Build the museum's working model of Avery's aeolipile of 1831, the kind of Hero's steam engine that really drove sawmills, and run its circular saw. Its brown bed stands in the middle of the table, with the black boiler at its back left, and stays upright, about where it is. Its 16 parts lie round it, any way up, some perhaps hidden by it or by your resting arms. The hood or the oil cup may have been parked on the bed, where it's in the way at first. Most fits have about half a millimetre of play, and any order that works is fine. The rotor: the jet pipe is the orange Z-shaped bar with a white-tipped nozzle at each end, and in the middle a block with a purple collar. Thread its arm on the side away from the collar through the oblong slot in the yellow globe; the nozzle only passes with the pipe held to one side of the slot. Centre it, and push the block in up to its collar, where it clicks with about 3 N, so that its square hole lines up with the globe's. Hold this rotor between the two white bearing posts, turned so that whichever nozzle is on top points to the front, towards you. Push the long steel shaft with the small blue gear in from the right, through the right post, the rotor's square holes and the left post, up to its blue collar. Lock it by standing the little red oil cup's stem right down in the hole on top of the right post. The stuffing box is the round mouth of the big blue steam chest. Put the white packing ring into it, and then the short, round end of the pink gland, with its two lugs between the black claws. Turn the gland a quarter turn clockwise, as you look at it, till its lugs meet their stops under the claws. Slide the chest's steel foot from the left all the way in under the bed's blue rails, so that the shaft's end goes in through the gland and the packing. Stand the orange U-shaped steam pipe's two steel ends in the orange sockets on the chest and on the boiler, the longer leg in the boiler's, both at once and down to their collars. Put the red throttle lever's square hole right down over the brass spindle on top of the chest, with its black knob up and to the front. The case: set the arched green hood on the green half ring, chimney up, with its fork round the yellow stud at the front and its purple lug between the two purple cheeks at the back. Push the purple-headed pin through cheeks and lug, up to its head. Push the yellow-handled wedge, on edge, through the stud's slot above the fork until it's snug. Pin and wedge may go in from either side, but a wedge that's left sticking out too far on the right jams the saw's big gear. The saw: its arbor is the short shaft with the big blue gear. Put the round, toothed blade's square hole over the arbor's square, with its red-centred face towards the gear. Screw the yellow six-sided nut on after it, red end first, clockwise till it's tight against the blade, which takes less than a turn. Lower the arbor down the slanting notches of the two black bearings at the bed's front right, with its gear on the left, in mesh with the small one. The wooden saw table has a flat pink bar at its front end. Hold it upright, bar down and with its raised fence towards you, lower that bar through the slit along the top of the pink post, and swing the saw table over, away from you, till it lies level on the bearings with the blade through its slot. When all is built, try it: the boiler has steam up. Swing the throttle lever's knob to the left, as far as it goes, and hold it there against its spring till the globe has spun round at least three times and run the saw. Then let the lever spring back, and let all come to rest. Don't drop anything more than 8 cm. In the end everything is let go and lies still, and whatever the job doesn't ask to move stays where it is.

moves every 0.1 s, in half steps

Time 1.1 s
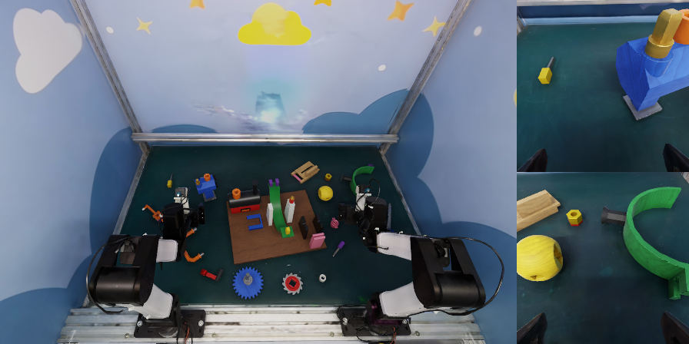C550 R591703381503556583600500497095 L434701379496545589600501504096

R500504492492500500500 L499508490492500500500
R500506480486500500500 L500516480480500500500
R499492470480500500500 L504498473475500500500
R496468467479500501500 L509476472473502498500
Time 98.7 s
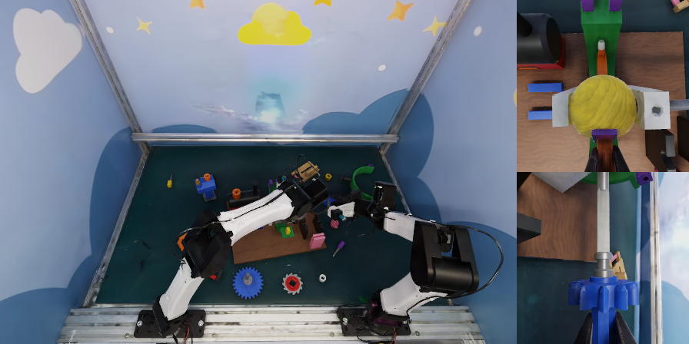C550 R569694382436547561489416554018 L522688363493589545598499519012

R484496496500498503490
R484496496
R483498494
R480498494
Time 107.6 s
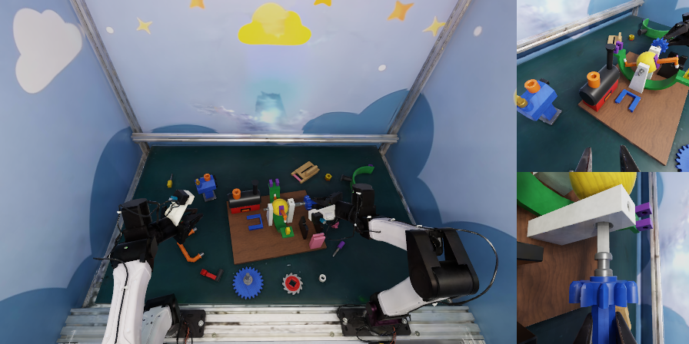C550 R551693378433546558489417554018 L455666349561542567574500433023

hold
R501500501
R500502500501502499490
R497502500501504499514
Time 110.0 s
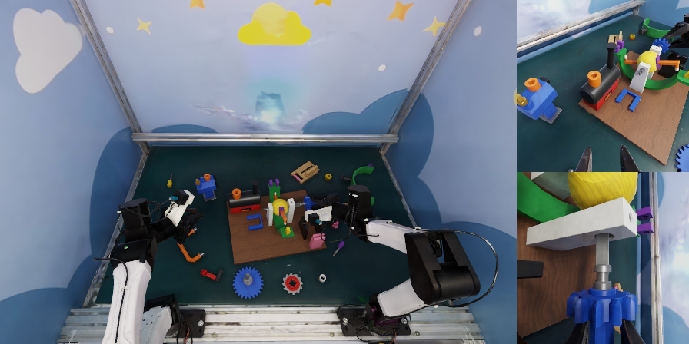C550 R548693377434546560490416554027 L454667349561543567574499433023

R484498498501500501500
R487498499
R486498497
R483500497
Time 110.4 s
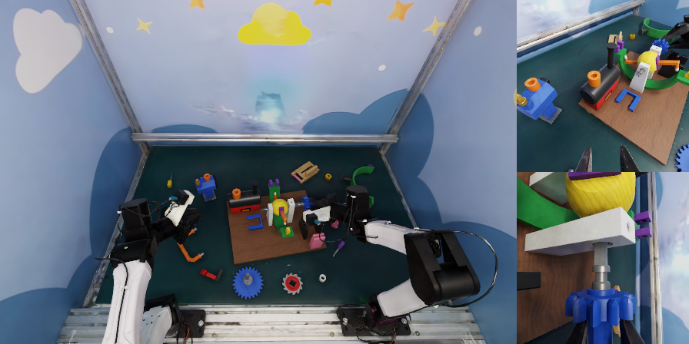C550 R546693377434546559490416554027 L454667349561543567574499433023

R480500497501498499500
R480498497
R482500498
R482500498
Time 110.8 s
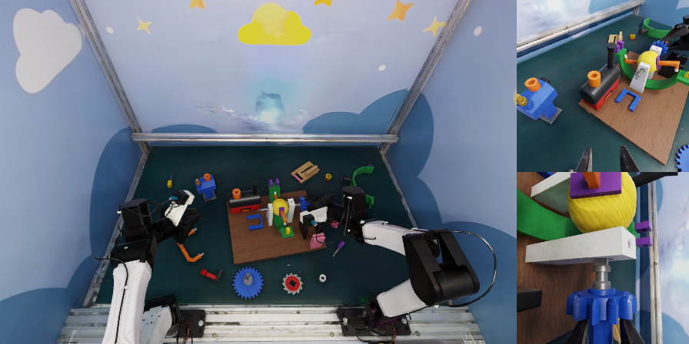C550 R543693376433546559489416553027 L454667349561543567574499433023

R482498498
R483498500
R483500500
R483500500
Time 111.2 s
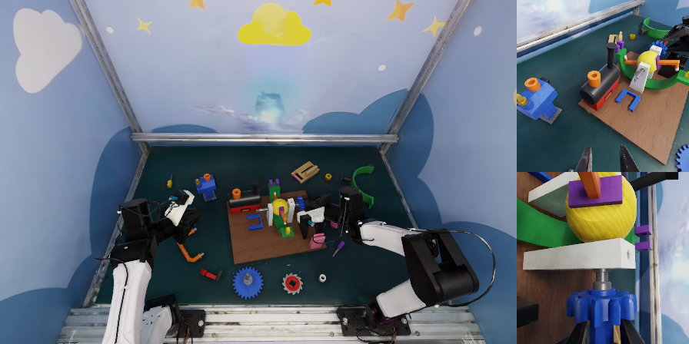C550 R541692376434546559490416553027 L454667349561543567574499433023

R480500497
R482500498
R482500498
R483500500
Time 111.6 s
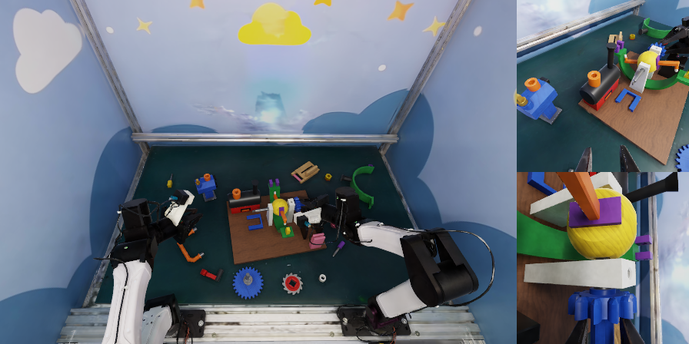C550 R538692375433546559489416553027 L454667349561543567574499433023

R486500500
R486500500
R482500498500498500500
R479500496
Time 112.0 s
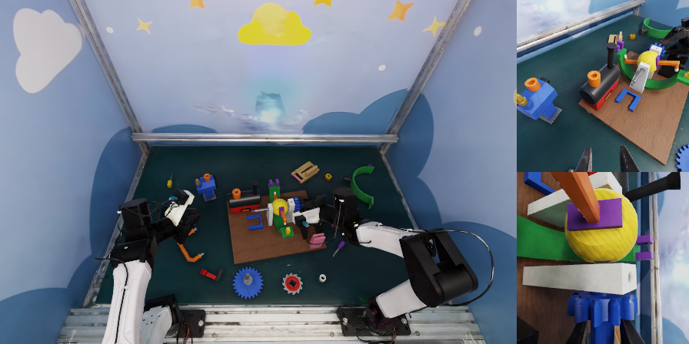C550 R538693375435546560490416554027 L454667349561543567574499433023

R476498493501492501500
R476498493501492501500
R477498491501492501500
R477498491501492501500
